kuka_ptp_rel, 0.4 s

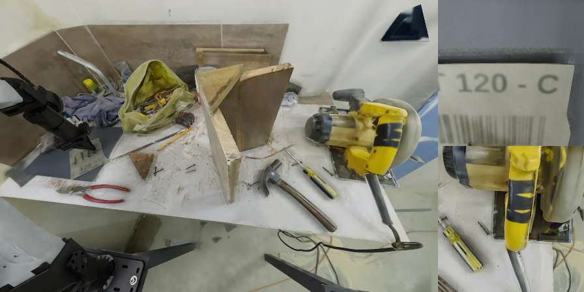R joints -13 78 98 -83 -7 -12, 279 -356 314, 46 1 -89, 0 -100 -1, 93. L joints 36 128 97 -60 0 -4, 340 560 21, -1 -1 -100, 65 -76 0, 2. Camera 112 12 457, 53 11 -84, 11 -99 -6

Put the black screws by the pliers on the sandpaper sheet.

R: GRIP(93.2)
L: PTP_REL {A1 0.00, A2 0.00, A3 0.00, A4 -0.11, A5 0.00, A6 0.00}
L: GRIP(17.4)
